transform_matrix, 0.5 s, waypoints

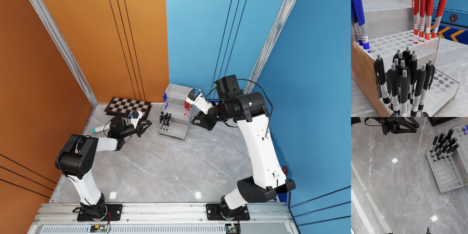R 264 -138 397, 36 56 -74, 83 -56 -3, 27. L 428 97 170, 52 -85 -12, -85 -53 5, 20. Camera -126 -55 878, 65 0 -76, 0 -100 0
right matrix: 0.434 0.826 0.361 0.264 0.604 -0.563 0.564 -0.138 0.669 -0.027 -0.743 0.397; gripper: 0.027
left matrix: 0.102 -0.848 0.520 0.428 -0.074 -0.528 -0.846 0.097 0.992 0.048 -0.117 0.170; gripper: 0.020

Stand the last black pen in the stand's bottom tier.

right matrix: 0.432 0.826 0.363 0.264 0.607 -0.564 0.560 -0.139 0.667 -0.022 -0.744 0.396; gripper: 0.028
left matrix: 0.089 -0.850 0.519 0.423 -0.076 -0.526 -0.847 0.101 0.993 0.036 -0.112 0.178; gripper: 0.019
